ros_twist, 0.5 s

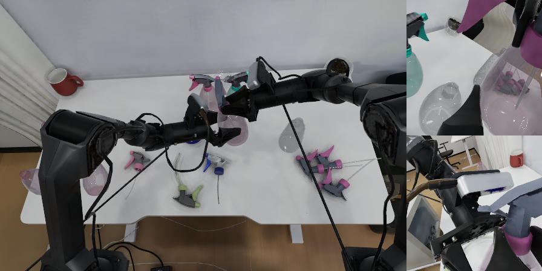R 395 -7 272, 3 94 -34, 95 -13 -29, 29. L 375 -15 209, 29 -91 -28, -83 -39 40, 75. Camera 2 -1 850, 47 9 -88, 0 -100 -10

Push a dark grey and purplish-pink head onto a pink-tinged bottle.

right_twist: {linear: {x: 0.000, y: 0.001, z: 0.001}, angular: {x: 0.00, y: 0.00, z: -0.01}}
right_gripper: {position: 0.000}
left_twist: {linear: {x: -0.001, y: 0.000, z: 0.000}, angular: {x: 0.00, y: 0.00, z: 0.00}}
left_gripper: {position: 0.035}
